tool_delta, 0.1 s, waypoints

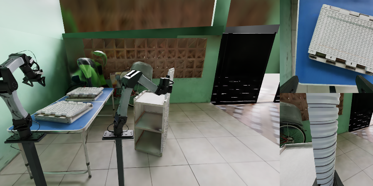R 252 283 1098, 35 8 93, 93 6 -36, 17. L -827 234 978, -1 89 45, 100 -1 5, 92. Camera 537, 0 29 96, 100 0 0

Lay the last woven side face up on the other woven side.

R551487493502511491483 L500500500
